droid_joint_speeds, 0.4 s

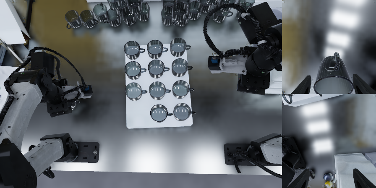R joints 21 79 78 -89 0 -60, 203 -230 191, 1 0 -100, 99 -15 1, 73. L joints 6 70 37 -56 0 83, 170 329 42, 2 0 -100, -97 -22 -2, 70. Camera -15 8 851, 25 7 -96, 2 -100 -7

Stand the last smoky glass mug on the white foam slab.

[0.00, 0.00, 0.00, 0.00, 0.00, 0.00, 0.21, 0.01, -0.04, 0.05, -0.08, 0.01, 0.01, 0.56]
